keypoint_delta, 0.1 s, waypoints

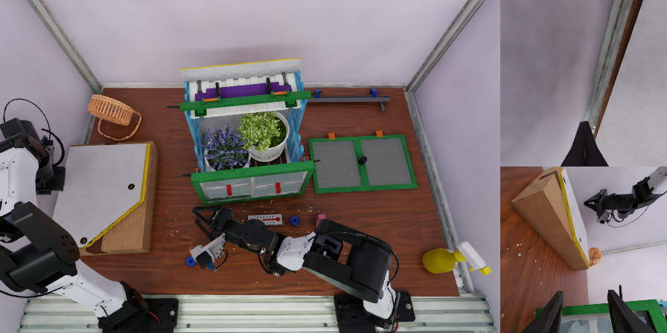R -142 763 214, -91 8 40, 3 -96 26, 51. L -561 754 283, -43 90 -7, 89 44 14, 0. Camera 875, -1 91 42, 100 1 0

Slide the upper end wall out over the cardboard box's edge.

R477512510487486477486473450 L501500499498500501499500501
